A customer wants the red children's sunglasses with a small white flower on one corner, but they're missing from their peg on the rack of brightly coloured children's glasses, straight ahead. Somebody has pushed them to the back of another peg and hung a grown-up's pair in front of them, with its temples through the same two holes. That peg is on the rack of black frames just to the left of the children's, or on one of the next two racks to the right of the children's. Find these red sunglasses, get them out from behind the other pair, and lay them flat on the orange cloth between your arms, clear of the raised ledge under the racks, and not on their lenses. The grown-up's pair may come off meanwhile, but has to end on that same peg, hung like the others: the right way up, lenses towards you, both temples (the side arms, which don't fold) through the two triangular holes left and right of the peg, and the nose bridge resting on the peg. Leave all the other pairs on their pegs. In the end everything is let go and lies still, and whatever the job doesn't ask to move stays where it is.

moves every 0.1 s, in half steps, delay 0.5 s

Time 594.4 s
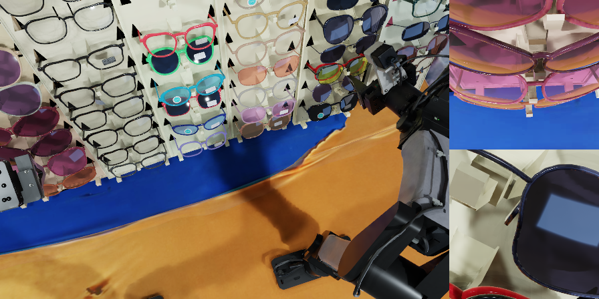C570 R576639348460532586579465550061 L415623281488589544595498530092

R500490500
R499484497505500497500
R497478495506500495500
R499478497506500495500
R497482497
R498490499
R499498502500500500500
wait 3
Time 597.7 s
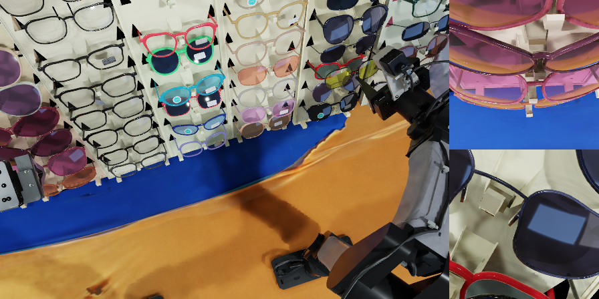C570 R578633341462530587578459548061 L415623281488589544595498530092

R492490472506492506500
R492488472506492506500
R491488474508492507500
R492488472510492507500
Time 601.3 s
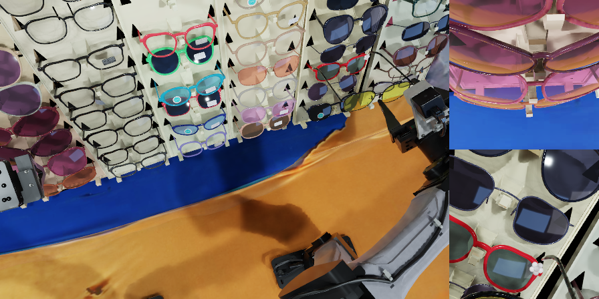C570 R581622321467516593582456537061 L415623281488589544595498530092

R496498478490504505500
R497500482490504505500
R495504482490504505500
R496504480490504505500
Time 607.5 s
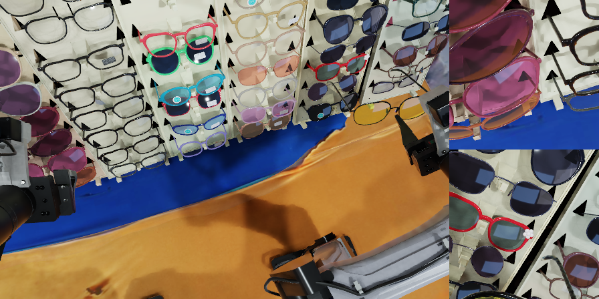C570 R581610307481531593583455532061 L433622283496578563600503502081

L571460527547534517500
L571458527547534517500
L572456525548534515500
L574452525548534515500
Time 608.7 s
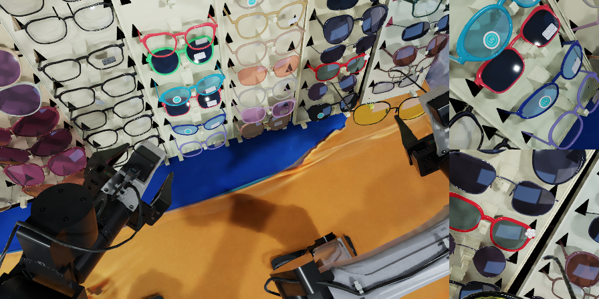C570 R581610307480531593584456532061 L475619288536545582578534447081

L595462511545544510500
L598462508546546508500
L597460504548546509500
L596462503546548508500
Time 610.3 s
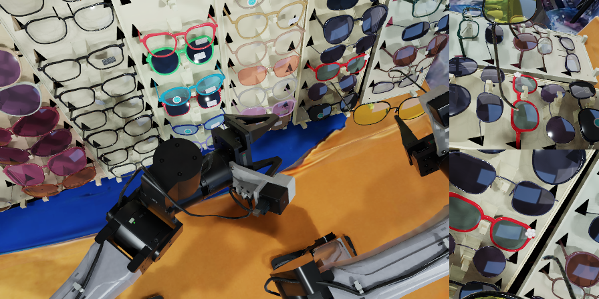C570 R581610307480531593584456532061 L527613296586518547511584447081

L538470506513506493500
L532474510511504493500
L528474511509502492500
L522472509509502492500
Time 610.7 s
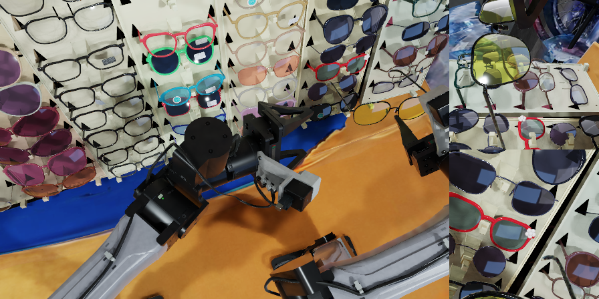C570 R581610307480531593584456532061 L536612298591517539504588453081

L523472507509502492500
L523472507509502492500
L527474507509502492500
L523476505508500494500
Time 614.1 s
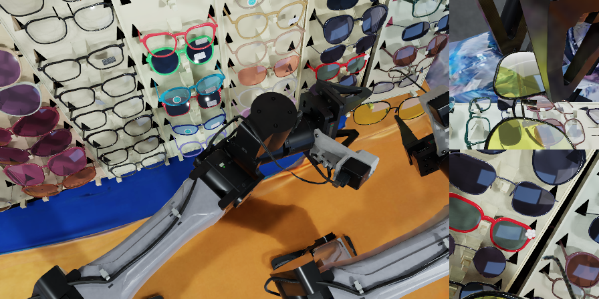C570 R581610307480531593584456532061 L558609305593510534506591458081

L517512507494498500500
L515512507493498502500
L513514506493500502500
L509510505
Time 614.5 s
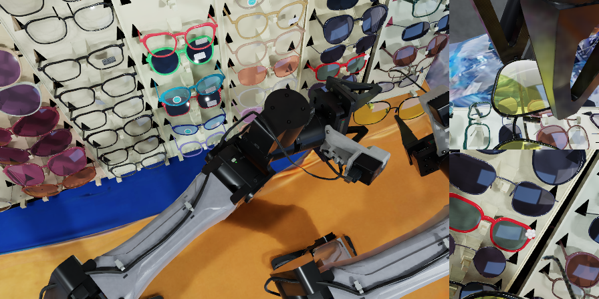C570 R581610307480531593584456532061 L562609307593509535506591459081

L506514502493500502500
L504516501492500504500
L502516501492500504500
L502516501493500502500
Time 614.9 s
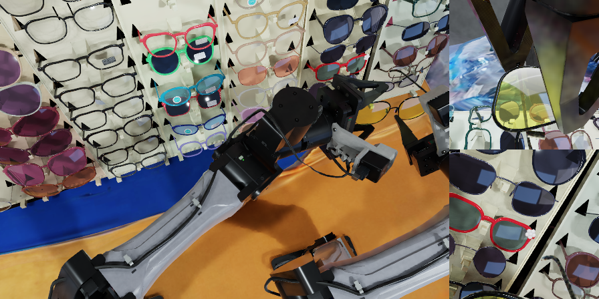C570 R581610307480531593584456532061 L564609307593508535507591459081

L503518499492500504500
L502518501492500504500
L502518501492500504500
L502518501492500504500
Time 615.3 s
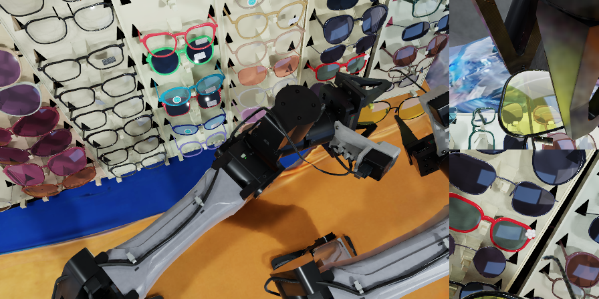C570 R581610307480531593584456532061 L565608308593508535507591459081

L502518501492500504500
L503518499492500504500
L502518501492500504500
L501514498495500503500
L501512498
L501510498
L501510498
L501510498
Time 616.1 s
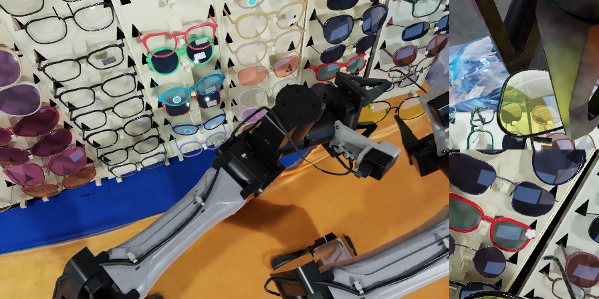C570 R581610307480531593584456532061 L565609308593509535507591458081

L501510498
L501510498
L500510500
L500510500
L500510500
L500510500
L500510500
L499510502
L500508500497498501494
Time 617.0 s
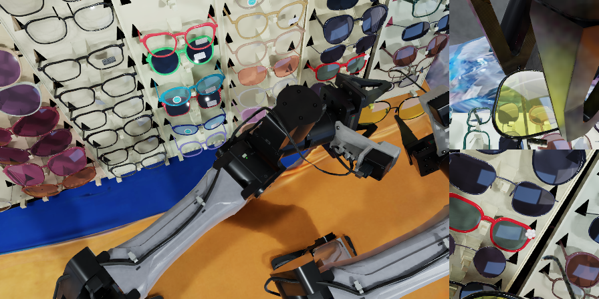C570 R581610307480531593584456532061 L565610308593509534507590457081

L499508502497498501494
L499508502497498501489
L497508501499500502489
L497506501499500502489
L497506501499500502489
L497506501499500502489
L497506501499500502489
L497504501500500500489
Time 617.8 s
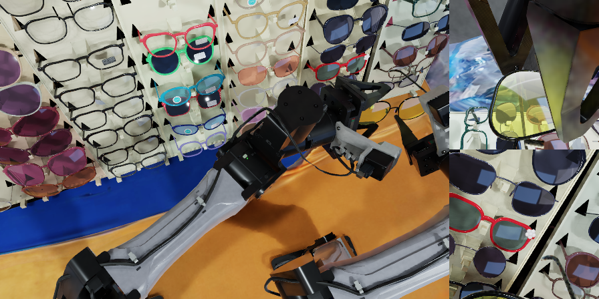C570 R581610307480531593584456532061 L565610308593510535507590457066

L497500501502500501489
L497498503503500499489
L497496503503500499489
L497496503503500499494
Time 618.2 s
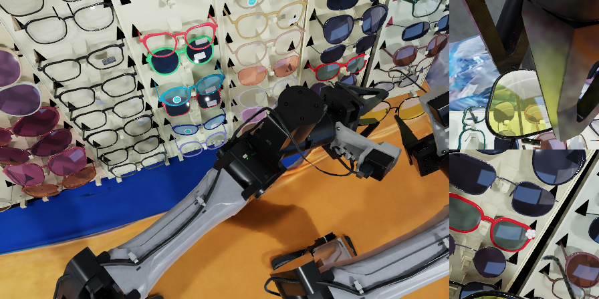C570 R581610307480531593584456532061 L565611307593511534506590456051

L497496503503500499494
L497496503503500499494
L497496503503500499504
L499496504
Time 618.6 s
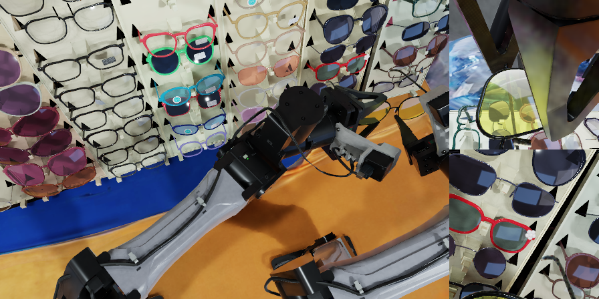C570 R581610307480531593584456532061 L565611307593511534505589455045

L499496502
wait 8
R500500500500500500517
R500500500500500500517
R500500500500500500512
hold
hold
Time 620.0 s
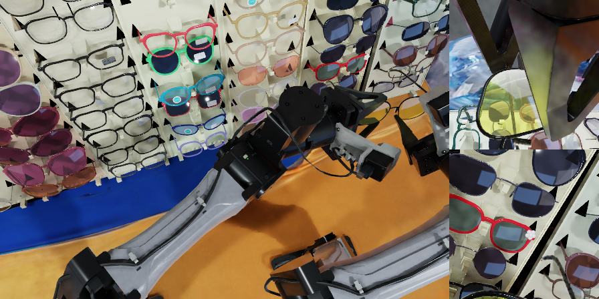C570 R581610307480531593584456532061 L565611307593511534505589455045

hold
hold
hold
R495498494501496503500
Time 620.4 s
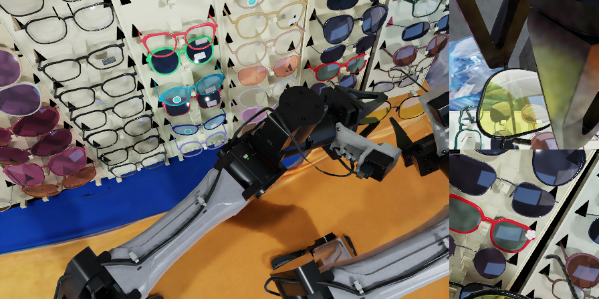C570 R581610307480531593584456532077 L565611307593511534506590456045

R490494491503494503500
R490490484504494501500 L492490498
R489480482506494500500 L485478495501504498500
R491474482507496498500 L473474498500504500500
R491476489507496498500 L462472501499504502500
R494482498507494498500 L440462491
R498486506509494497500 L421450477502504501500
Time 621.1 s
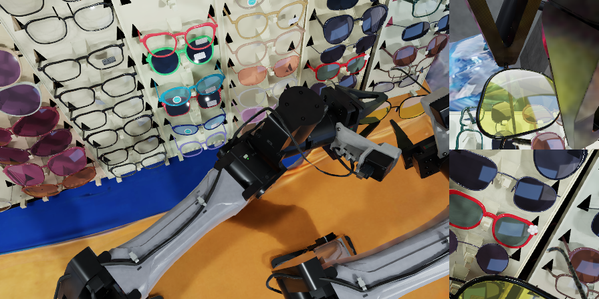C570 R582612306480532593585459533077 L565611307593511534506590456045

R504494514514492496500 L404444457
R508500521517490493500 L396444444504502499500
R509506524517490493500 L408456446
R511516531520486496500 L411472449499496502500
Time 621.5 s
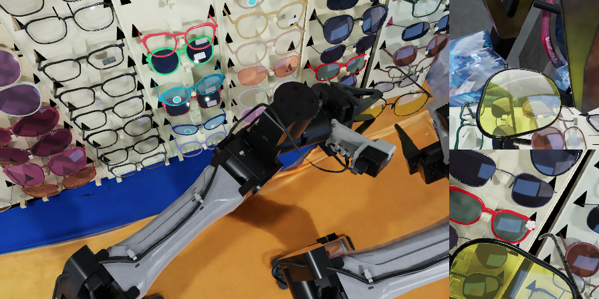C570 R582610304480531593585458532077 L562612310593512534505589456045

R509524538525482495500 L412490453497490503500
R511532545526478498500 L406500453496486507500
R508518534523484495500 L427494466496488505500
R510512535523484495500 L424490468499486504500
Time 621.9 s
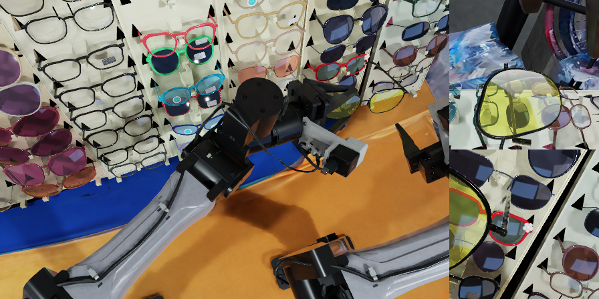C570 R584612305479528594584456532077 L549605306593510536506591458045

R508516534523484495500 L419500464496484505500
R504528539521480498500 L404512457493480508500
R505522531519484500500 L421502465496482505500
R506520529517484499500 L419498464498482506500
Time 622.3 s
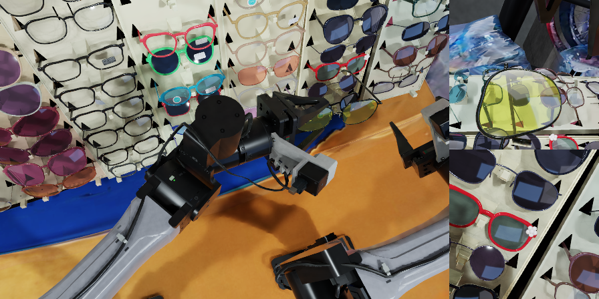C570 R585620310472522594582455535077 L537604301591512539506590458045

R506518529518486497500 L417508463496482507500
R502528532516484501500 L406518460493480508500
R500522527513486500500 L424512463494484506500
R499514529508488501500 L422510461494484506500
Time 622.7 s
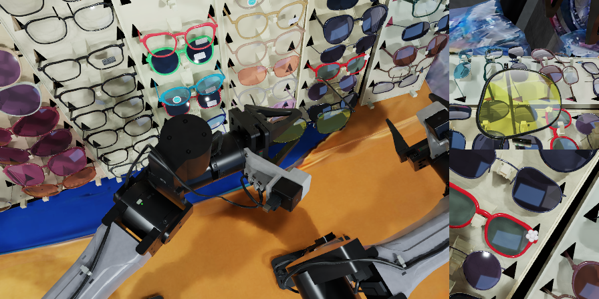C570 R587626314467515593581454537077 L527604296588513545508590458045

R498510533504490499500 L420516460493484508500
R493518536501492503500 L406526458493482510500
R495518530499494504500 L422522461493486508500
R496516532495498503500 L430520461494488506500
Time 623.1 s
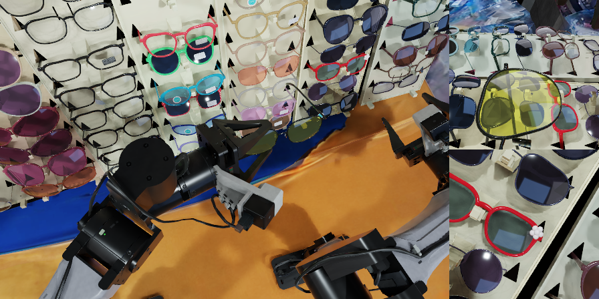C570 R588632318462510592580454538077 L515603291585514551510591459045

R498512533491500501500 L441524462494490506500
R497514535489502501500 L442526465492490506500
R500514532490504499500 L449520463494492505500
R504510528492504498500 L458518466494496505500
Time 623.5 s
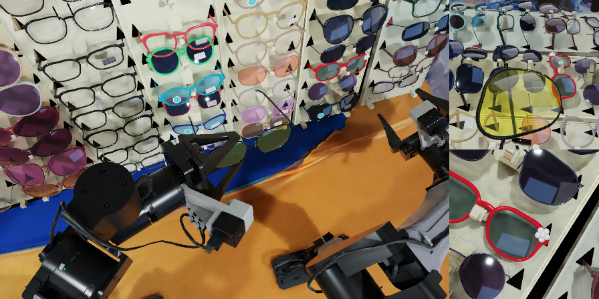C570 R587634322458509590580456541077 L503602286580515558512591461045

R505506525495504496500 L470522469492500504500
R504504522495502496500 L476520471493500502500
R502502520497502495500 L479518472495500503500
R502498520497502495500 L479514472
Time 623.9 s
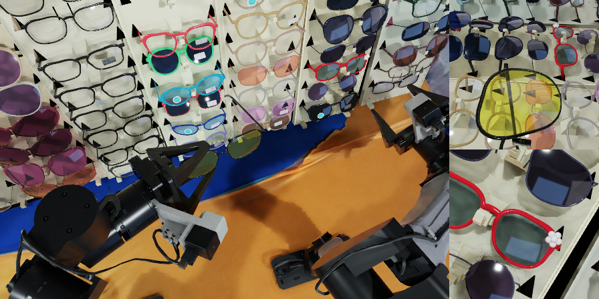C570 R586636326456511589580460545077 L495602284575515564514592462045

R502496520498500493500 L479510472497498501500
R502494521500500494500 L481512475
R502494520501500492500 L483512474
R503492518501500492500 L486514479
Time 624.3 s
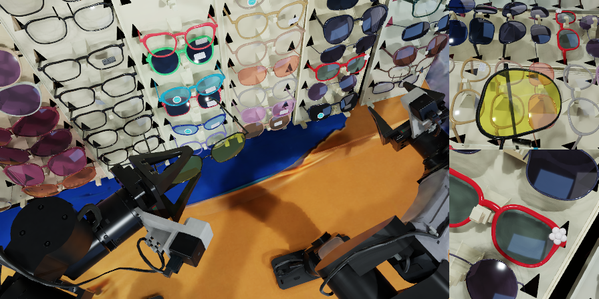C570 R585637328456514589581463546077 L491603282573516566514592462045

R506490514502502492500 L491516481
R506488514502502492500 L496516480
R507488513502502492500 L498514480
R507490513503502490500 L498514480
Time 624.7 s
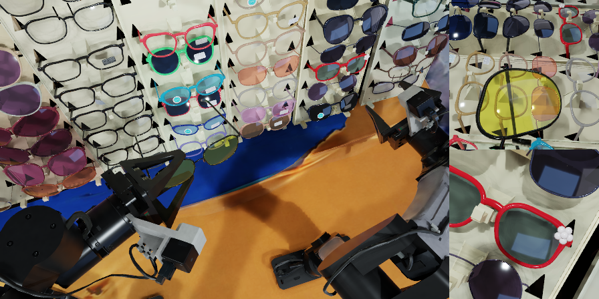C570 R584638329455515588581465547077 L488601281572515568515592464045

R507488513503502490500 L498514480
R505488512503502490500 L498514480
R505488512503500490500 L498514480
R505488512503500490500 L498514480
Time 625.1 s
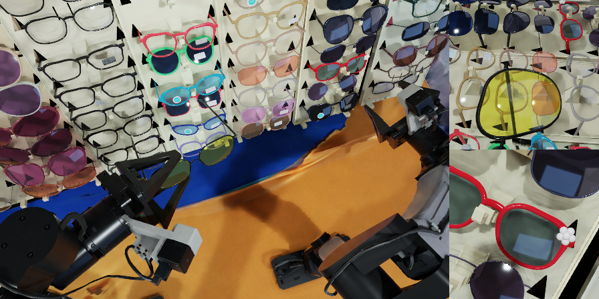C570 R584638329455515588581465547077 L487602281572515568515592464045

R505488512503500490500 L498514480
R505490512503500490500 L497512482
R505490512502500492500 L499508489
R503492509502500492500 L499506496
R504494508502502492500 L500506500
R504494508502502492500 L500504500
R504494508502500492500 L499504502
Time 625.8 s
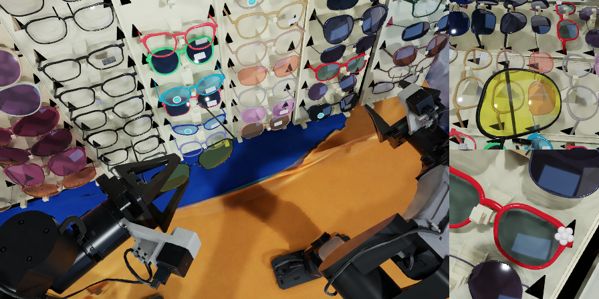C570 R585638329455515588581465547077 L487603279572516567514592463045

R502494507502500492500
R502494507502500492500
R502494507502500494500
R502494507502500494500
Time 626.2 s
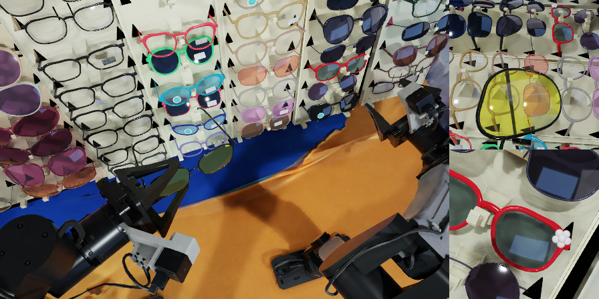C570 R585637330456515588581464547077 L487603278573516567514591462045

R502494507502500494500 L499504502
R502494507502500494500
R502494507502500494500
R502494507502500494500
R503496505
R503498503
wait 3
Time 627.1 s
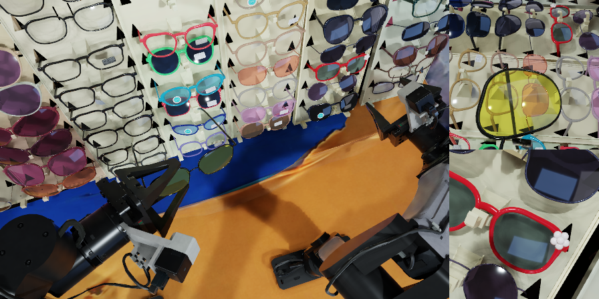C570 R585637330456516588580463547077 L487603278573517566514591462045

R501502509499502497500
R501504517497504497500
R494506532493504496500
R491504543490506497500
R487504548489506496500
R489502547490506497500
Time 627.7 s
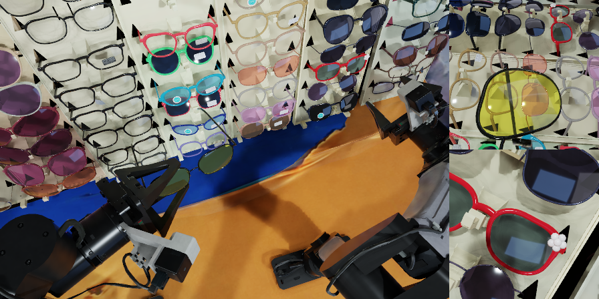C570 R585637331456516588580462547077 L487603278573517567514591462045

R499502535494508498500
R501502530496508499500
R502500526496506499500
R498500525
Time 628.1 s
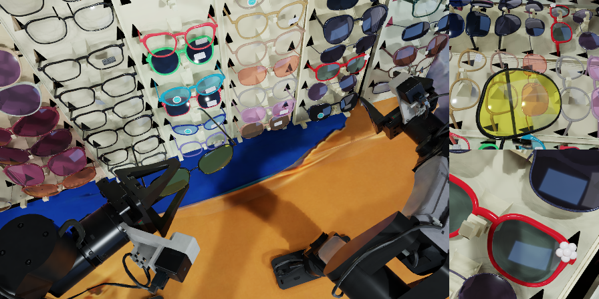C570 R581638336455521587578463550077 L487603278573517567514591462045

R502496520
R502498515
R501496517
R498496520500502500500
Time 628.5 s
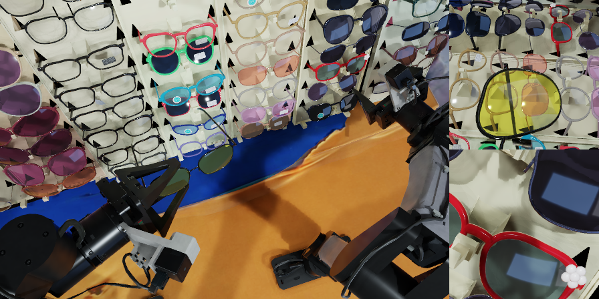C570 R579639341456525586578464550077 L487603278573517567514591462045

R499496516
R502496513
R501494511
R501494509
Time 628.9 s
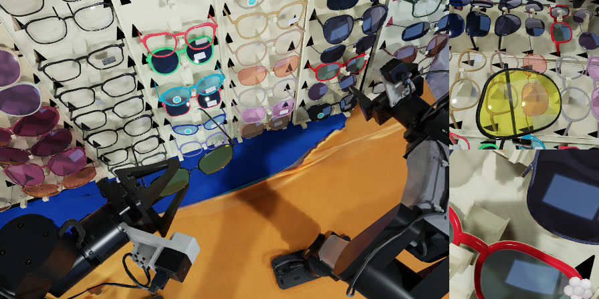C570 R579640343457527586578464551077 L487603278573517567514591462045

R501494509
R505494506
R505494506
R505494506
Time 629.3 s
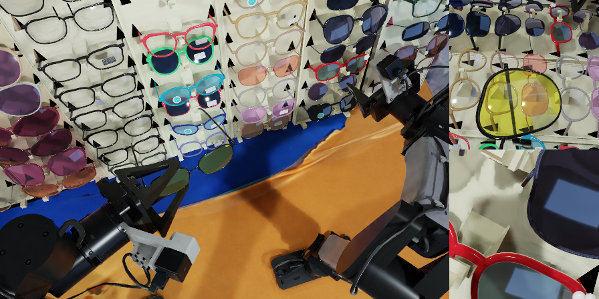C570 R578640344456528586578464551077 L487603278573517567514591462045

R505494506
R505494506
R503494505
R503494505
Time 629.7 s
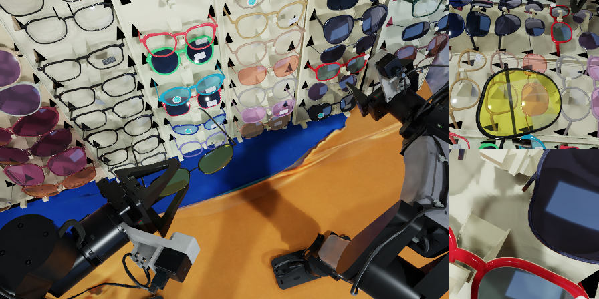C570 R577640345456528586578465551077 L487603278573517567514591462045

R503496503
R503496503
R503498503
R503498503
R501498503
R501496503
R501496503
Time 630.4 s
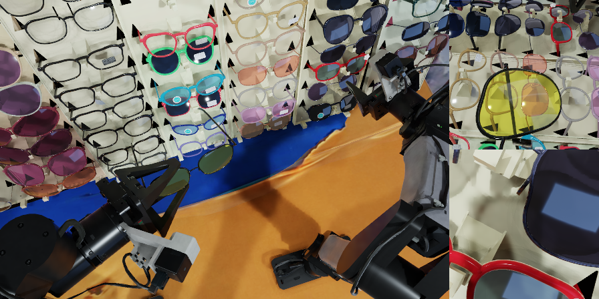C570 R577640345457527586578464551077 L487603278573517567514591462045

R501498503
R501496503
R501498503
R502498501
R502498501
R502498501
R502498501
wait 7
R499504502
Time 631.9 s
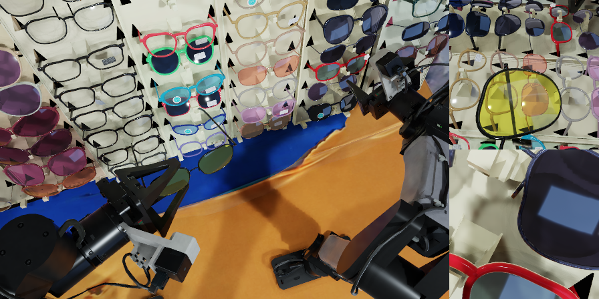C570 R578640346457527586579464550077 L487603278573517567514591462045

R499504504
R497504510498500499500
R495506515
R492508518
R493506521
R496502520499500497500
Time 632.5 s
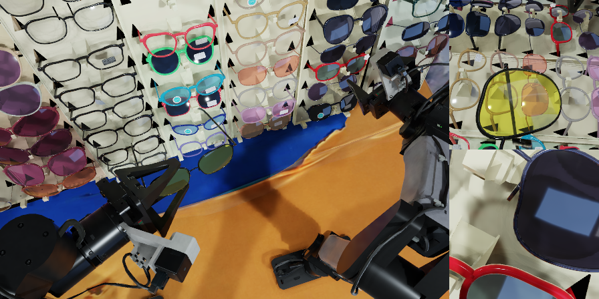C570 R578639346457526587579464550077 L487603278573517567514591462045

R496502520
R496500518
R497494516
R498490512
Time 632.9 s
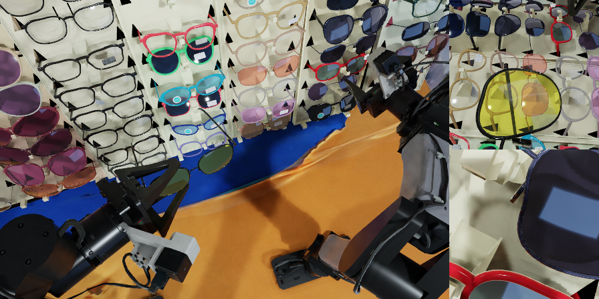C570 R577641347457527586579465551077 L487603278573517566514591462045

R501490509
R502490507
R502490507
R502490507
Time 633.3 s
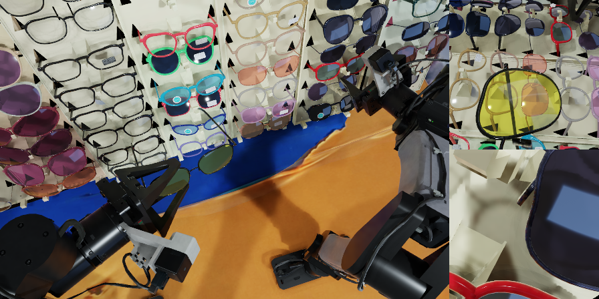C570 R575642349457529586579465551077 L487603278573517566514591462045

R502490507
R502490507
R502490507
R502492507
R501494504
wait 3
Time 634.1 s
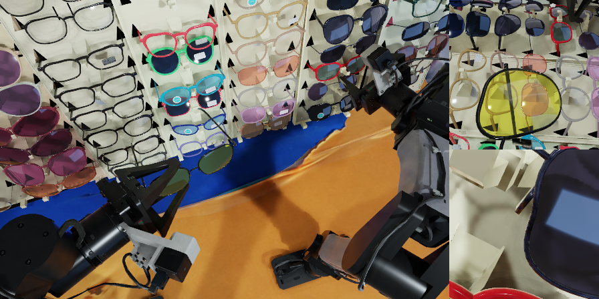C570 R576642350457529586579465551077 L487603278573517566514591462045

R499500502500498500494
R499500502500498500494
R500500500500500500489
R498500499498500499489
R498500499498500499489
R499500497500498500489
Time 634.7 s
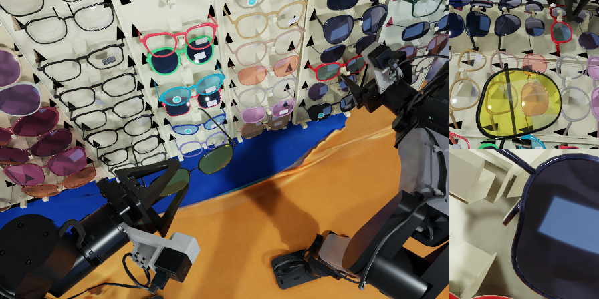C570 R576641350457528586578464551075 L487603278573517566514591462045

R499502497499500502489
R499502496497500501489
R501502496497500501494
R499502496497500501494
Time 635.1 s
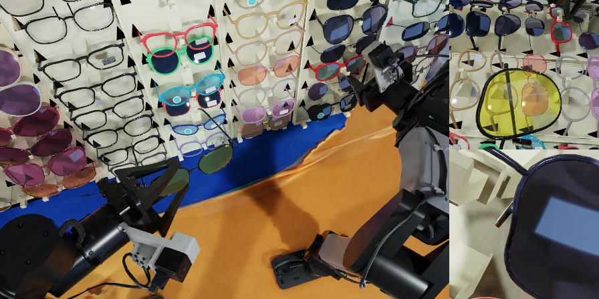C570 R576641351457528586578464551060 L487603278573517566514591462045

R499502496497500501494
R499502496497500501504
R499504496
R499502496
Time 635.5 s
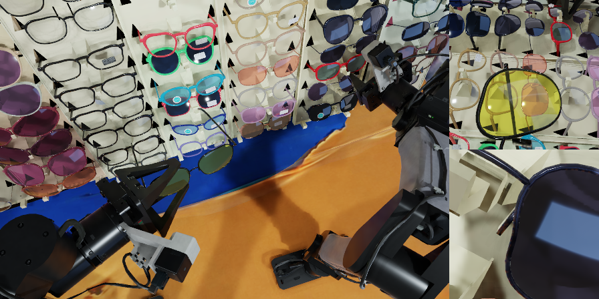C570 R576641351457528586578464551058 L487603278573517566514591462045

R499502496
R499504496
R499502496
R499504496
R497508495
R494512492497498503500
R494506492503496505500
R492498493507496504500
R491494495513496504500
R493492496519496506500
R493492496523496505500
R493490496523496505500
R493492496522496505500
R494492494522498505500
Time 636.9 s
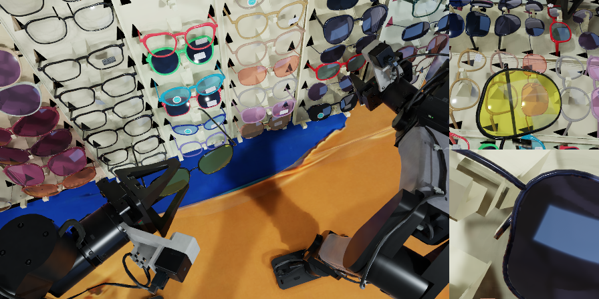C570 R576640351457527586578463550058 L487603278573517566514591462045

R493504489515496505500
R492514487508496507500
R492518485504494508500
R490520484500494506500
